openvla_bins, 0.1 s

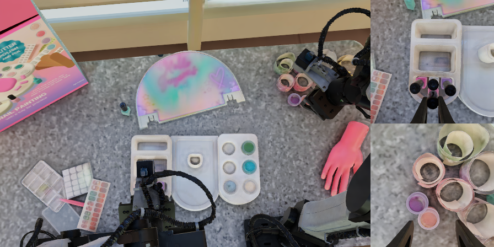R 300 -64 820, -24 1 97, 69 -70 18, 53. L -75 148 721, -7 -33 94, 100 -4 6, 14. Camera 815, 0 -25 -97

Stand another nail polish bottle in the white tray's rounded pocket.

128 128 130 128 128 128 146 128 128 128 128 128 128 23
